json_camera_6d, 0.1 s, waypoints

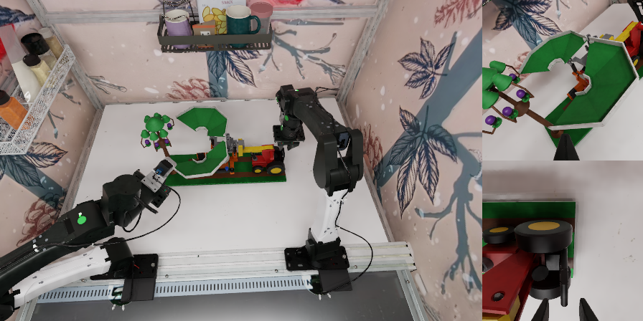R 157 -48 949, -3 53 85, 100 -2 4, 27. L -212 32 743, 36 -52 78, 76 65 8, 0. Camera 893, 0 -55 -83
{"right": {"position": [0.157, -0.048, 0.949], "rotation": [-0.038, -0.849, 0.528, 0.999, -0.017, 0.044], "gripper": 0.027}, "left": {"position": [-0.212, 0.032, 0.743], "rotation": [0.547, -0.556, -0.626, 0.755, 0.650, 0.083], "gripper": 0.000}}

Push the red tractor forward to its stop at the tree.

{"right": {"position": [0.157, -0.038, 0.962], "rotation": [-0.038, -0.840, 0.542, 0.999, -0.021, 0.037], "gripper": 0.027}, "left": {"position": [-0.212, 0.032, 0.743], "rotation": [0.553, -0.554, -0.623, 0.755, 0.649, 0.093], "gripper": 0.000}}
